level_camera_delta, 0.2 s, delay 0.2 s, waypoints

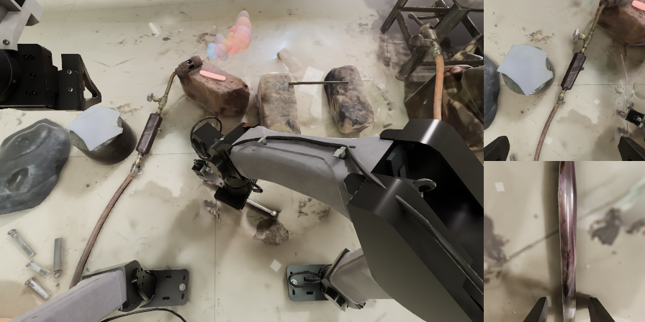R -1 542 149, 1 100 -3, 46 2 89, 36. L -263 251 219, -2 89 46, 100 1 3, 92. Camera 555, 2 91 42, 100 -2 0

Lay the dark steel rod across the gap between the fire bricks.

R500497500500500500494 L500500500
